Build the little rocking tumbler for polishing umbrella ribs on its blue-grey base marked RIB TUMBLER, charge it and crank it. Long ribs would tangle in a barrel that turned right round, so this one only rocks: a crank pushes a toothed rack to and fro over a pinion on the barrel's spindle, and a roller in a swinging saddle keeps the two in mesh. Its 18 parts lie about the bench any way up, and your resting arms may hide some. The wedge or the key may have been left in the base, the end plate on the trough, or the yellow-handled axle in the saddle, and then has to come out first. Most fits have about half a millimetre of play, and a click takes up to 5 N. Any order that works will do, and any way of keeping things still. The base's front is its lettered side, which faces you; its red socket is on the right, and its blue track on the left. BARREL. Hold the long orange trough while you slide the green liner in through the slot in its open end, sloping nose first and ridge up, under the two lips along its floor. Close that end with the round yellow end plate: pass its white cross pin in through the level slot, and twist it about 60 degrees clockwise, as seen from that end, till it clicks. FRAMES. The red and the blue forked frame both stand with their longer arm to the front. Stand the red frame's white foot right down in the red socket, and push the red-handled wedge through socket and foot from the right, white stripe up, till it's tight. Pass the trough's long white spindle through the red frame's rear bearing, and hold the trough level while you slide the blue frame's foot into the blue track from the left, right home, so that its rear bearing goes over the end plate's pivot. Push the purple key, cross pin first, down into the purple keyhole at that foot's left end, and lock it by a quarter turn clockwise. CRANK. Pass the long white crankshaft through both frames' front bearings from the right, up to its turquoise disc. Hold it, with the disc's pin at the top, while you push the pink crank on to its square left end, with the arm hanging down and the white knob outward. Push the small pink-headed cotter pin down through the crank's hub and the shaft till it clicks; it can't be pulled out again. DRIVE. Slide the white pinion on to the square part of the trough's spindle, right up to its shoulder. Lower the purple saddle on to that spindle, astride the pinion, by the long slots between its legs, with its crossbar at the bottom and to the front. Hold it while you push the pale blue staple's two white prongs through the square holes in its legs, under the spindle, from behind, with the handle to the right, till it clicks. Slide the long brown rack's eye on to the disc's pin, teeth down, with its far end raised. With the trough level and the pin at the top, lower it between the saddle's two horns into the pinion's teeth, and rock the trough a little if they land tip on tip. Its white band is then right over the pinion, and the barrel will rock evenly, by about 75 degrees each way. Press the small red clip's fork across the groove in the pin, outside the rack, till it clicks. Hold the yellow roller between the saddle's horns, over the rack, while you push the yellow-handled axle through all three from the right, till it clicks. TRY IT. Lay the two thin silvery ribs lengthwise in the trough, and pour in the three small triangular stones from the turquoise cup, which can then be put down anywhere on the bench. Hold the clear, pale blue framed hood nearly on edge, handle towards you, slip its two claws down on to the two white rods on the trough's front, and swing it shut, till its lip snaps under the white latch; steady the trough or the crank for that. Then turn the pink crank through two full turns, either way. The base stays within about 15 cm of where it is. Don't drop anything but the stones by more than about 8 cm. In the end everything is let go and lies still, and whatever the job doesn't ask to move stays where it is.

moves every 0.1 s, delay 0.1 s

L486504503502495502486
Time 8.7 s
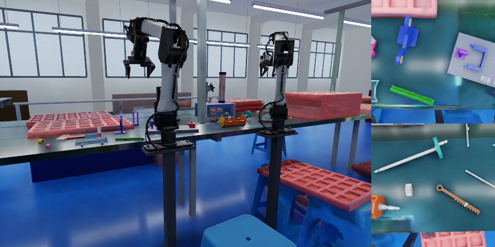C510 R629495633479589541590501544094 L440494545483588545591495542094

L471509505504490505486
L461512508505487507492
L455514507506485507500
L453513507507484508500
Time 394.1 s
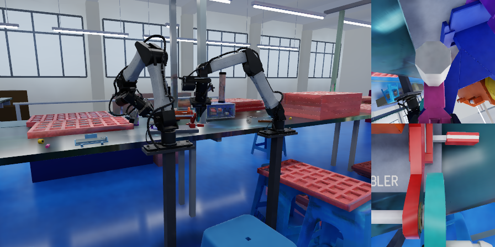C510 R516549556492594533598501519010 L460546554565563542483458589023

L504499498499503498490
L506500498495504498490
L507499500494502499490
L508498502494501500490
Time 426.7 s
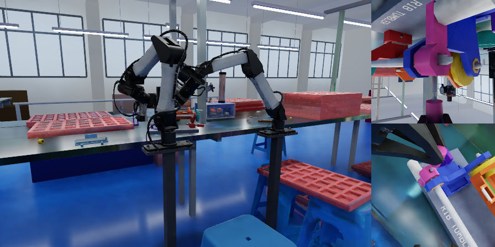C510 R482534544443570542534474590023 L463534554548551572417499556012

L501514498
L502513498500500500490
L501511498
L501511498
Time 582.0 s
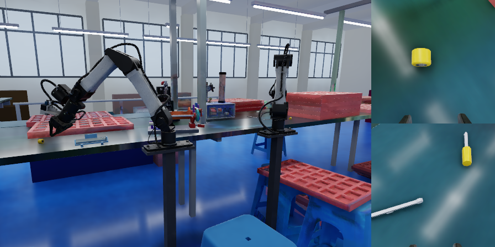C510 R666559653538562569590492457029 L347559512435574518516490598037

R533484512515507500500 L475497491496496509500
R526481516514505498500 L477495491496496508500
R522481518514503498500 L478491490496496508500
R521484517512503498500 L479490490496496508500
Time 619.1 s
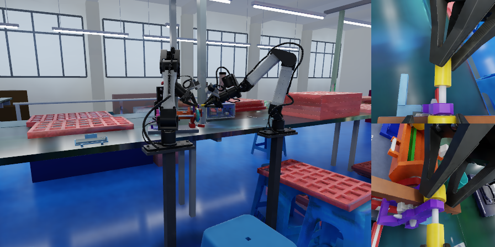C510 R525537590413546520486440579013 L515534590576564497513481403033

R487470500511497512490
R485467500512497513490
R484466499512497513490
R484465499513497513490
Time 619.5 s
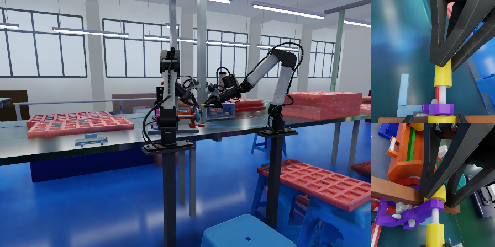C510 R525536591413545521487438577013 L515534590577564497512481403033

R483465498514496514490
R482465498515496514490
R482465498515496514490
R481465498515496515490
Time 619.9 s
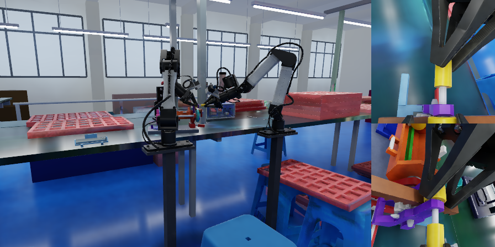C510 R524536591413543524487433574013 L515534590577564497512481403033

R480465498515496515490
R479464497516496515490
R479464497516496515490
R479464497515496515490
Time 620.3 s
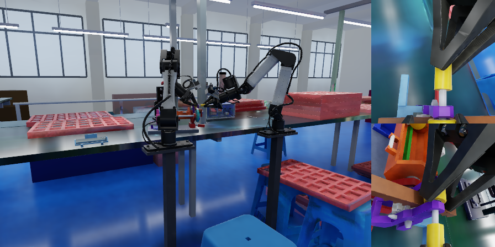C510 R524536591413541526487428569013 L515534590577564497512481403033

R479464497515496515490
R478463496515496516490
R477462495515496516490
R500500500500500500490
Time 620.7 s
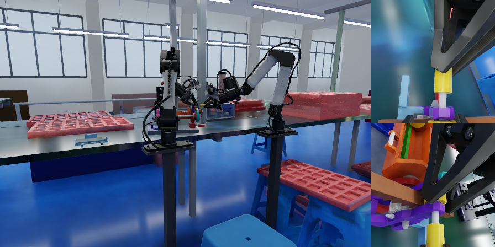C510 R523536591412538529488423563013 L515534590577564498512482402033

R500500500500500500490
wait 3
R497496498500499501490
R496494497500498502490
R495491497501498503490
R494489496501497503490
R493487495501497504490
R491485494501496504490
R490483493501495505490
R488480491502494506490
R488480491502494506490
R486478489502493506490
R484476487502492507490
R484476488502492507490
R484475488502492506490
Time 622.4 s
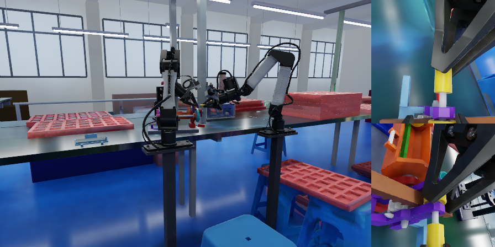C510 R523536591412538529487423562013 L515534590576564498512481403033

R484475488502492506490
R484475489502493506490
R484475490502493506490
R484475490502493506490
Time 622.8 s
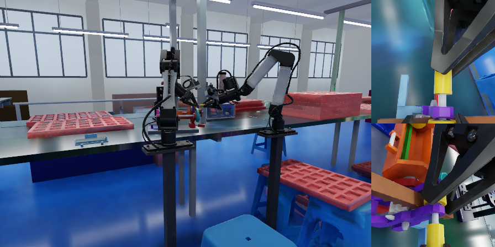C510 R523536590412538529487423563013 L515534590576564497512481403033

R484475490502493505490
R484475490503493505490
R485475490503494506490
R486476491503494507490
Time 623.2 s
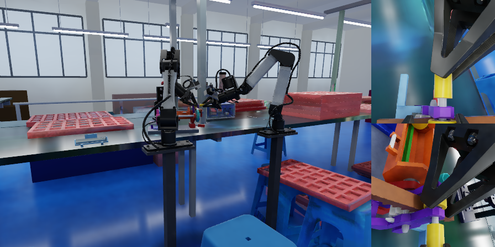C510 R522536590413541528485424563013 L515534590576564497512480403034

R487476492503495507490
R487475493503495508490
R487475494504496509490
R487476494504496509490
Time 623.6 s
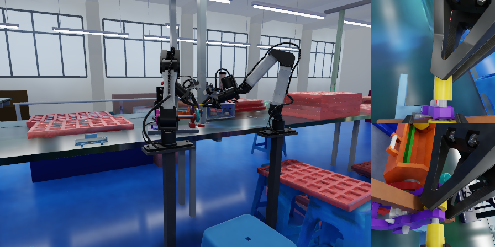C510 R522536590413541528484424563013 L515534590576564497512480403034

R486477494503496509490
R485477494503496509490
R484477494503496509490
R483478493503496509490
R482478493503496510490
R482477492503495510490
R481477491503495510490
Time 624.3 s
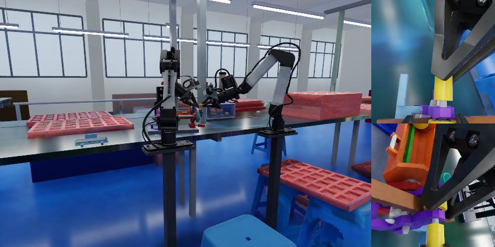C510 R522536590413541528484424563013 L515534590576564497512480403034

R481477492503495510490
R481477492503495510490
R481477492503494510490
R481477492503494510490
R481477492503494510490
R481477492503494510490
R482477492503494510490
R482477492503494510490
R483480493503495509490
R484482494503496508490
R485485495502497507490
R486488497502497506490
R487490498502498505490
R488492499502499504490
R489495500502499503490
R490497501502500502490
R491499502502500501490
R491501503502501500490
R492504503
R491503503
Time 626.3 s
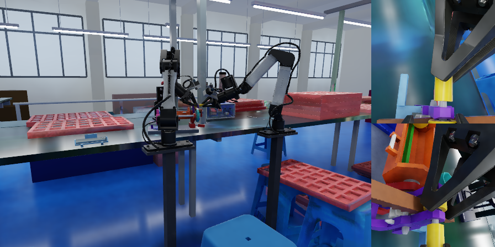C510 R522536590414542529485424563013 L515534590576565497513481403034

R490502502
R490502502
R490502501
R500500500500500500490
hold
R501500500
hold
L498497495498501499511
L497495491497502499511
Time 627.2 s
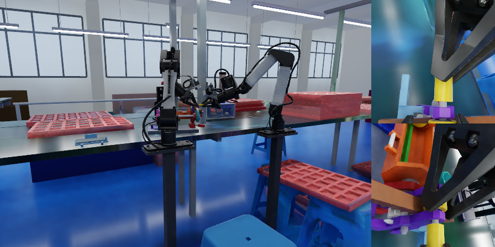C510 R522536590414542529484424563013 L515534590576565498513482402038

L487486488496502499506
L477478486494502499500
L469472490495501499500
R501501502 L466474492496500499500
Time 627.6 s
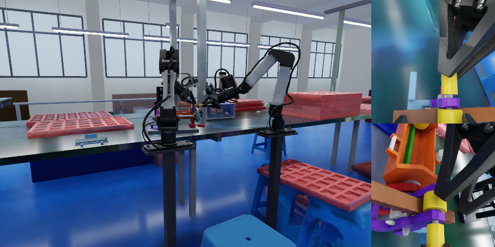C510 R521536590413542528484424563013 L509527593576565503512490401044

R501501503 L470481486490500499500
R501501503 L475487480487499498500
R501501503 L485496478485500497500
R501501503 L494502476484500497500
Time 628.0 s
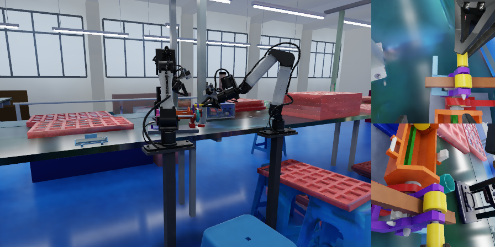C510 R521536590413542528484424563013 L499519595575566509515495401044

R501501503 L501506479485501497500
R501501503 L503506482487501497500
R501501503 L504506483488501497500
R501501503 L504506484488502497500
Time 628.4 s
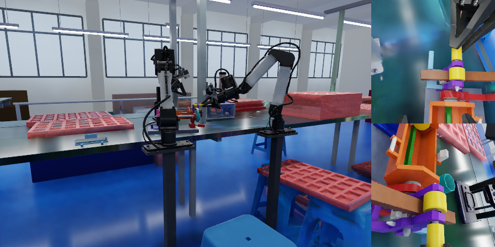C510 R521536590413542528484424563013 L499519593575566507515493401044

R501501503 L504505485488501497500
R501500503 L503504487490501497500
R501501503 L503500487491500497500
R501500502 L503496487493500498500
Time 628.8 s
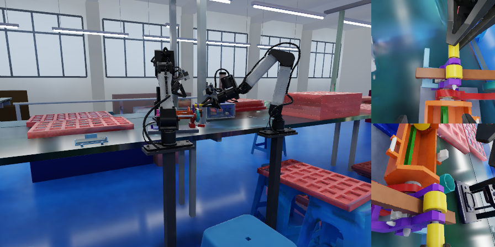C510 R521536590413542528484424563013 L499521593575566503514489402044

R501501502 L503496487493500498500
R501500502 L503496487493500498500
R501501502 L503496488493500498500
R501501502 L503496488493500498500
R501500502 L503496488493500498500
L503497487492500498500
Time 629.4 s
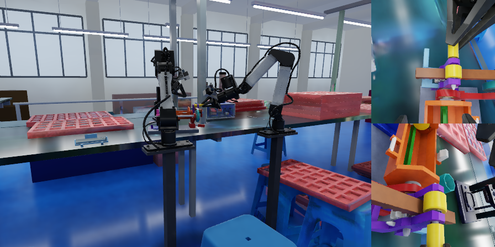C510 R521536590414542528484424563013 L499521593575566504514489402044

L503497487492500498500
L503497487492500498500
L502498487492500498500
L502498487492500498500
L502498487492500498500
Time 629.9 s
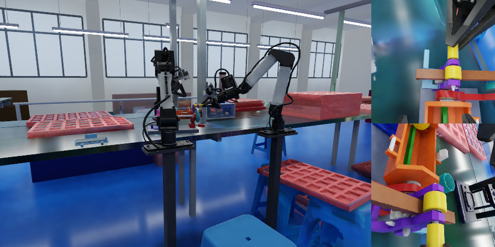C510 R521536590414542528484424563013 L499521593576565504514489402044

L502499487492500499500
L502499487492500499500
L502499487492500499500
L502499487492500499500
L502499487492500499500
R499500498499498501490 L502499487492500499500
R497499497499496502490 L502499487492500499500
R496499495497496502490 L501499487492500499500
R494498494494496502490 L501499487492500499500
R493496493493495502490 L502499487492500499500
R491494492491495503490 L502499487492500499500
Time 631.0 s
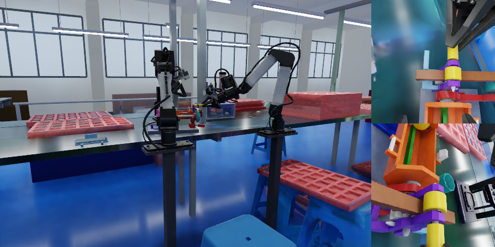C510 R521536590413542528484424564013 L499520593576565504514489402044

R490493491490495502490 L502499487492500499500
R489492491489495502490 L501499487492500499500
R488491491488495502490 L502499487492500499500
R488490492488495502490 L502499487492500499500
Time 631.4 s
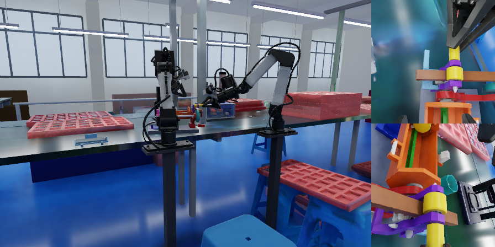C510 R521536589413543525484428567013 L499520593576565504514489402044

R488489494489495503490 L502499487492500499500
R488488496490496503490 L501499487492500499500
R488487495492496503490 L502499487492500499500
R488487495494496503490 L502499487492500499500
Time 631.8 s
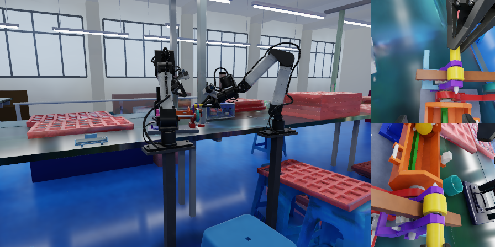C510 R521536589414545523483432571013 L499520593576565504514489402044

R488488495495496504490 L502499487492500499500
R488488495495495504490 L502499487492500499500
R488487495495495504490 L502499487492500499500
R488488495495495504490 L502499487492500499500
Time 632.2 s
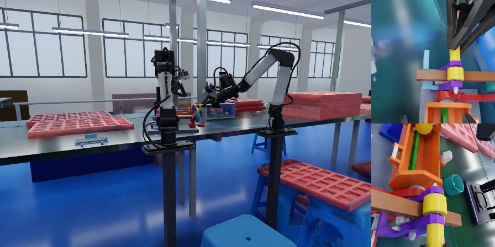C510 R521536589414545522483433572013 L499520593576565504514489402044

R489488494496496504490 L501499487492500499500
R490488495498497504490 L501499487492500499500
R490488495499497504490 L502499487492500499500
R490488495499497504490 L502499487492500499500
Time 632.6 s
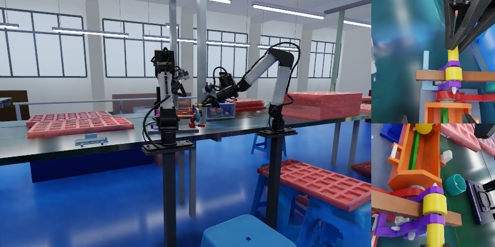C510 R521536589414546521483435574013 L499520593576565504514489402044

R490488495499497504490 L502499487492500499500
R490488495499497505490 L501499487492500499500
R490488495499497505490 L502499487492500499500
R490488495499496505490 L502499487492500499500
R490488495499496505490 L502499487492500499500
R490488495499496505490 L501499487492500499500
R490488495499497505490 L502499487492500499500
R490488495500497505490 L502499487492500499500
R490488495500497505490 L502499487492500499500
R490488495500496505490 L501499487492500499500
R490488495500496505490 L502499487492500499500
R490488495500497505490 L502499487492500499500
R490488495500497505490 L502499487492500499500
R490488495500497505490 L501499487492500499500
R490488495500496505490 L501499487492500499500
R493491496500498503490 L502499487492500499500
R495494498 L502499487492500499500
R497497499500499501490 L502499487492500499500
R498499499 L502499487492500499500
R500501500500500500490 L502499487492500499500
R502504501500501499490 L502499487492500499500
R502504501 L501499487492500499500
R502504501 L501499487493500499500
R501503500 L502499487493500499500
R501503500500500499514 L502499487493500499500
R501503501500500499514 L502499487493500499500
R501503500500500499512 L502499487493500499500
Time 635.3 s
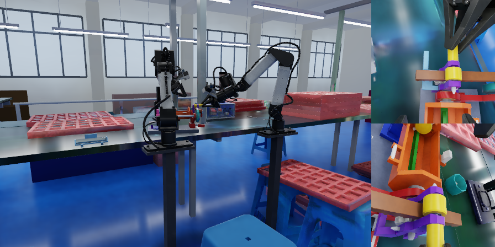C510 R520535589413545521484434574025 L499520593576565504514489402044

R504509500499501497500 L502499487493500499500
R507516499498501495500 L502499487493500499500
R508517499498501494500 L502499487493500499500
R507517499498501494500 L502499487493500499500
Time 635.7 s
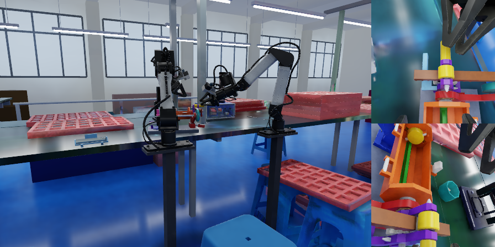C510 R519533590412542521485433573025 L499521593576565504514489402044

R507516498498501494500 L502499487493500499500
R507516499498501494500 L502498488493500499500
R507516499498501494500 L502497488493500499500
R506514500499501495500 L501497488494500499500
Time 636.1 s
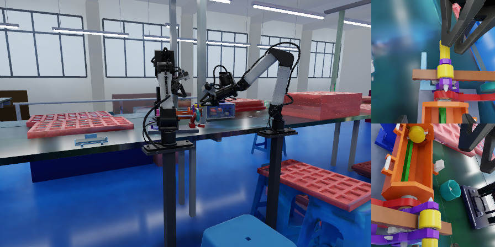C510 R519534589413544520484434574025 L499521593576565503514488402044

R505510499499501497500 L501497488494500499500
R503506500 L502497488494500499500
R501502501 L502497488494500499500
L502497488494500499500
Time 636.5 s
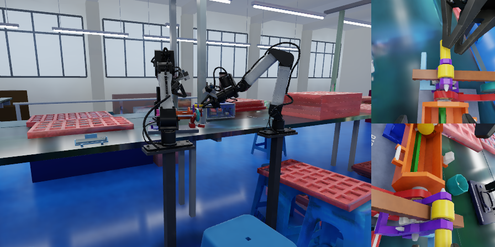C510 R521537589414547520482436575025 L499521592576565503514488402044

L502497488494500499500
L502496489494500499500
L502496489494500499500
L501496489494500499500
L501496489494500499500
L502496489494500499500
L502496489494500499500
L502496489494500499500
L502496489494500499500
L502496489494500499500
L502496489494500499500
L502496489494500499500
L501496489494500499500
L501497489494500499500
L502498488493500499500
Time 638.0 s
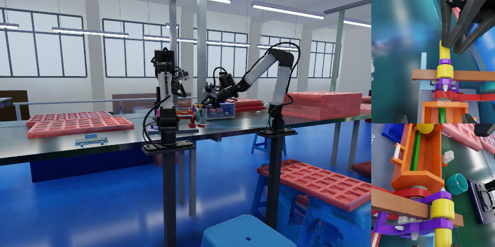C510 R521537589414547520483436574025 L499521593576565503514488402044

L502498488493500499500
L502499488493500499500
L502499488493500499500
R510498496499499498500 L502499488493500499500
R521497492499499497500 L502499488493500499500
R533492487497498498500 L501500488493500499500
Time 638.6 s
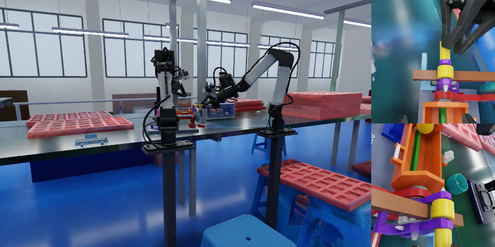C510 R522537589414547520483436575025 L499520593576565504514489402044

R542487484496497499500 L502500488493500499500
R532490488496497499500 L502500488493500499500
R532500486492495501500 L502500488493500499500
R535513482489493502500 L501500488492500499500
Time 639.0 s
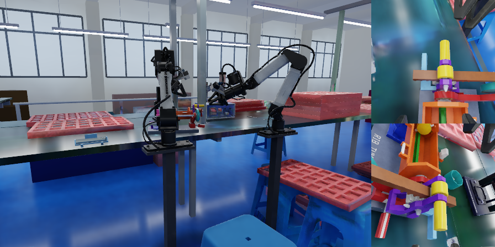C510 R532531586412544520485436575025 L499520592576565504514489402044

R533516482489493502500 L501501489492500499500
R527518483486492505500 L502501488492500499500
R520521486482490508500 L502501488492500499500
R514516489486492507500 L502501489492500499500
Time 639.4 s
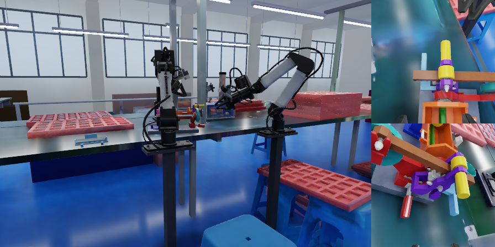C510 R543541584412546513484446583025 L499520592576565504514489402044

R510512489485491509474 L501501489492500499500
R506505489484490511474 L501501489492500499500
R506506494481490511490 L502501488492500499500
R504504494479490511500 L502501488492500499500
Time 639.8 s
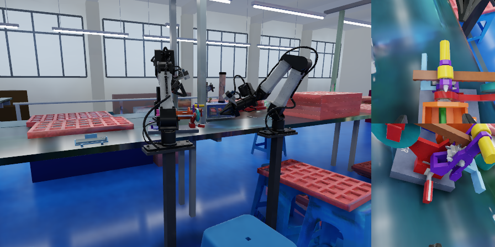C510 R548551583411545503484463592000 L499520592576565504514489402044

R494497499482490513500 L502501489492500499500
R488496503484491514500 L501501489492500499500
R482502507489492512500 L501501489492500499500
R477503511494494511500 L501501488492500499500
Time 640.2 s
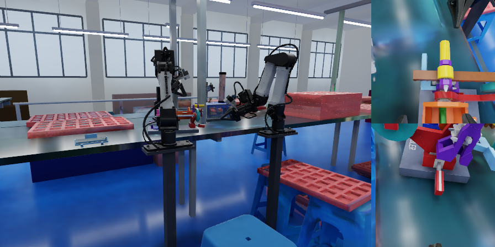C510 R548559583409540490483484597000 L499520593576565504514489402044

R473501513498495511500 L502501488492500499500
R472499513501496510500 L502501488492500499500
R476496509502496509500 L502501488492500499500
R478494504502496508500 L501501488492500499500
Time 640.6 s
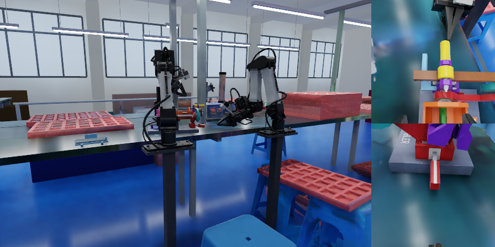C510 R542565587408537488483490598000 L499520593576565504514489402044

R479494502502496506500 L501501488492500499500
R480496501501497504500 L502501488492500499500
R482497501501498503500 L502501488492501499500
R485498501501499503500 L502501488492500499500
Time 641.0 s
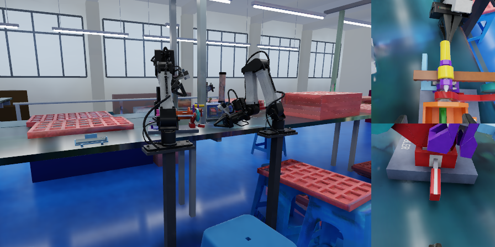C510 R538566586407535485481490598000 L499520593576565504514489402044

R486498501501498502500 L501501488492500499500
R485496501501498502500 L501501488492500499500
R484494501502498502500 L502501488492500499500
R487496501 L502500487492501499500
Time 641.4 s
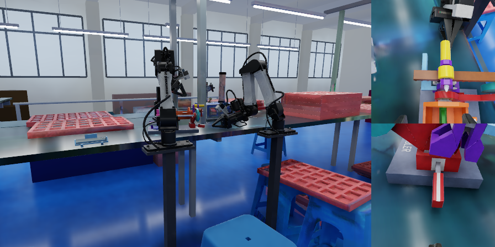C510 R535566585407534484480490597000 L499520593576565504514489402044

R491497502 L502499487493500499500
R493498504 L502499487493500499500
R493498504 L502499487493500499500
R493498503 L502499487493500499500
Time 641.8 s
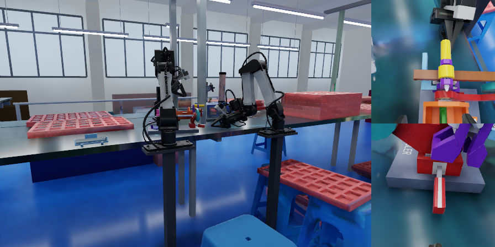C510 R534566585407534484480490597000 L499520593576565504514489402044

R494497503 L502499488493500499500
R495498502 L502499487493500499500
R498499500 L502499487493500499500
L502499488493500499500
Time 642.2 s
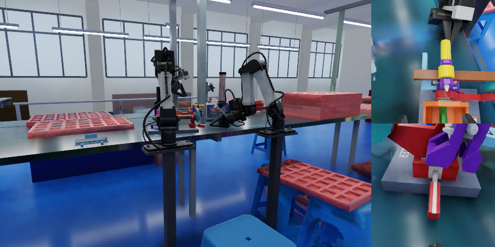C510 R533565586407533485480488597000 L499520593576565504514489402044

L502499488493500499500
L502499488493500499500
L501499488493500498500
L502499488493500498500
L502499488493500499500
L502499488493500499500
L502498488493500499500
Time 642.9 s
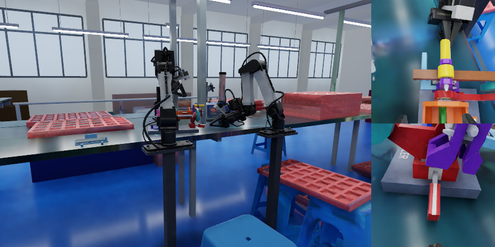C510 R533565586407533484480489597000 L499521593576565504514489402044

L502498488493500499500
L502498488493500499500
L502498488493500499500
L502498488493500499500
L502498488493500499500
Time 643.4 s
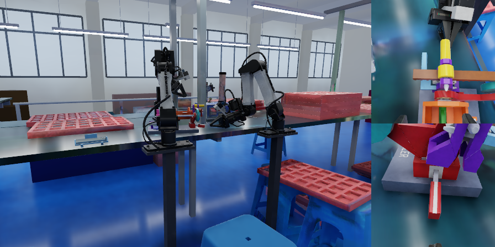C510 R533566585407534484479489597000 L499521593576565504514489402044

L502498488493500499500
L501498488493500499500
L501498488493500499500
L502498488493500499500
L502498488493500499500
R497500500 L502498488493500499500
R494500500 L502498488493500499500
R492501501 L502498488493500499500
R491502501 L502498488493500499500
R491505501 L501498488493500499500
R492507501 L501499488493500499500
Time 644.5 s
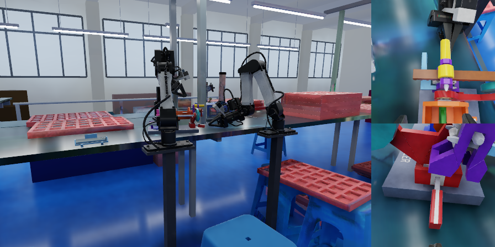C510 R530565584407532482477488596000 L499521593576565504514489402044

R491507503499503499500 L502498488493500499500
R491506505499504500500 L502498488493500499500
R492505505499504500500 L502499488493500499500
R492503505500504500500 L501498488493500499500
